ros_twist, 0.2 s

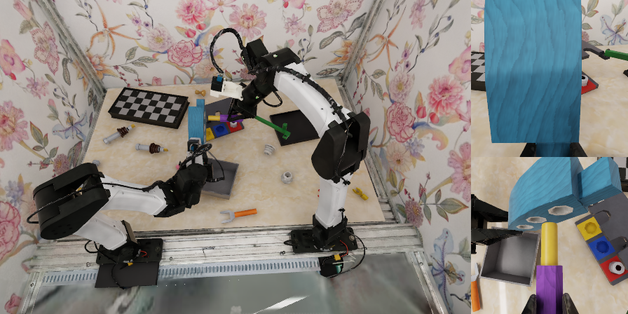R 333 -35 251, 4 60 -80, 99 -16 -6, 21. L 279 72 140, 97 -11 -22, -12 -99 -1, 24. Camera -183 -39 834, 53 0 -85, -5 -100 -3

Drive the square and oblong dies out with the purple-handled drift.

right_twist: {linear: {x: 0.002, y: 0.000, z: -0.001}, angular: {x: 0.02, y: -0.02, z: -0.01}}
right_gripper: {position: 0.000}
left_twist: {linear: {x: 0.001, y: -0.001, z: 0.007}, angular: {x: -0.03, y: -0.01, z: 0.03}}
left_gripper: {position: 0.000}
